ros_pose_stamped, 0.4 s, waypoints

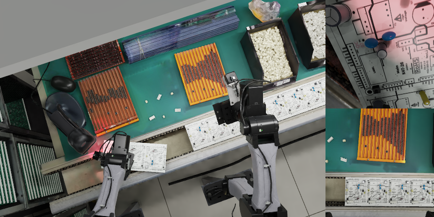R 280 -277 316, 46 -2 -89, 1 -100 2, 92. L 214 132 38, -3 0 -100, 79 -61 -2, 11. Camera 149 -5 1337, 18 -6 -98, -33 -94 0
right_pose: {position: {x: 0.2799, y: -0.2768, z: 0.3156}, orientation: {x: 0.971, y: 0.008, z: 0.238, w: 0.010}}
right_gripper: {position: 0.0920}
left_pose: {position: {x: 0.2144, y: 0.1319, z: 0.0377}, orientation: {x: -0.897, y: -0.442, z: 0.015, w: 0.005}}
left_gripper: {position: 0.0108}

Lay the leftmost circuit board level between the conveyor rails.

left_pose: {position: {x: 0.2283, y: 0.1271, z: 0.0531}, orientation: {x: -0.958, y: -0.286, z: 0.009, w: 0.008}}
left_gripper: {position: 0.0000}
